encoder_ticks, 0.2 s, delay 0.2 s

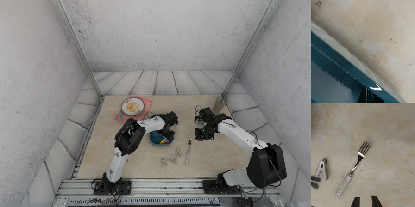R joints 17 81 59 -60 -8 6, 245 -204 119, 10 18 -98, 19 -97 -16, 16. L joints -45 124 88 -43 4 0, 308 -23 25, 10 -20 -97, -72 -70 7, 3. Camera -139 59 879, 67 0 -74, 0 -100 -1
2243,2972,2724,1367,1957,2121,16,1534,3460,3051,1563,2099,2043,3

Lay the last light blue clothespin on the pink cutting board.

2243,2972,2724,1367,1957,2121,15,1539,3386,3127,1399,2092,2047,0
